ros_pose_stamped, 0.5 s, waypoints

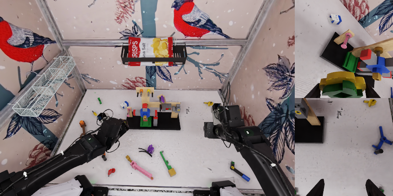R 249 -287 214, 60 0 -80, -1 -100 0, 59. L 286 156 172, 82 -14 -56, 32 -71 63, 63. Camera -120 -6 802, 70 4 -72, 3 -100 -2
right_pose: {position: {x: 0.2488, y: -0.2866, z: 0.2140}, orientation: {x: 0.949, y: -0.002, z: 0.317, w: 0.001}}
right_gripper: {position: 0.0587}
left_pose: {position: {x: 0.2860, y: 0.1557, z: 0.1722}, orientation: {x: 0.830, y: 0.304, z: 0.408, w: 0.231}}
left_gripper: {position: 0.0630}

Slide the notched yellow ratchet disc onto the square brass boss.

right_pose: {position: {x: 0.2481, y: -0.2865, z: 0.2137}, orientation: {x: 0.949, y: -0.002, z: 0.316, w: 0.001}}
right_gripper: {position: 0.0595}
left_pose: {position: {x: 0.3097, y: 0.0935, z: 0.1824}, orientation: {x: 0.766, y: 0.254, z: 0.528, w: 0.264}}
left_gripper: {position: 0.0519}
